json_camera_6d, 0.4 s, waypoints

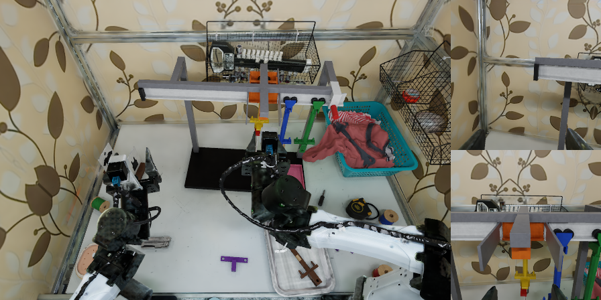R 94 -31 634, 7 -86 50, 100 5 -6, 43. L -220 13 632, -17 -90 40, 98 -17 5, 68. Camera 881, -2 -62 -78
{"right": {"position": [0.094, -0.031, 0.634], "rotation": [-0.028, -0.507, -0.861, 0.997, 0.048, -0.060], "gripper": 0.043}, "left": {"position": [-0.220, 0.013, 0.632], "rotation": [-0.018, -0.401, -0.916, 0.984, -0.167, 0.053], "gripper": 0.068}}

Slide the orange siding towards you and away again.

{"right": {"position": [0.092, -0.031, 0.633], "rotation": [-0.033, -0.512, -0.858, 0.997, 0.048, -0.067], "gripper": 0.042}, "left": {"position": [-0.266, 0.026, 0.629], "rotation": [0.012, -0.457, -0.889, 0.996, -0.075, 0.052], "gripper": 0.068}}
